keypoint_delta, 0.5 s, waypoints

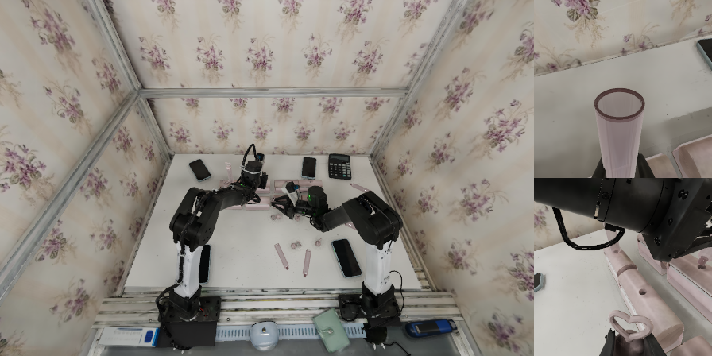R 42 775 504, -93 20 32, 36 19 91, 21. L -26 759 655, 20 49 85, 96 8 -28, 19. Camera 875, 1 77 63, 100 -1 0

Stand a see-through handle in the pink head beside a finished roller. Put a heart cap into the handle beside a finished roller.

R500500500502501505498499495 L498513498495497503506498500
